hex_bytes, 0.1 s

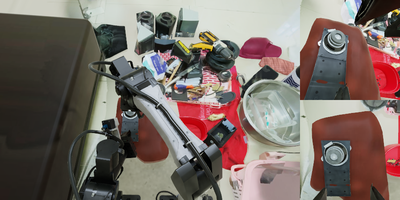R -31 645 286, 0 98 21, 100 0 -1, 52. L -63 683 193, 25 54 81, 90 -43 0, 0. Camera 760, 2 90 43, 100 -2 0

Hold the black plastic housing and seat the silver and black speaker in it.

done
